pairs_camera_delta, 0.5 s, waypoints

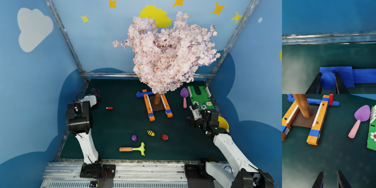R 324 160 848, -27 -13 95, 93 -27 23, 22. L -432 141 954, -71 44 55, 1 -77 64, 20. Camera 870, 1 -64 -77

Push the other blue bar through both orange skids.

R: position x=-17 y=-20 z=+38 rotation rx=-5.5 ry=-10.0 rz=-19.9 grip=-22 | L: position x=-15 y=-7 z=-68 rotation rx=-1.3 ry=+15.9 rz=+13.2 grip=-20
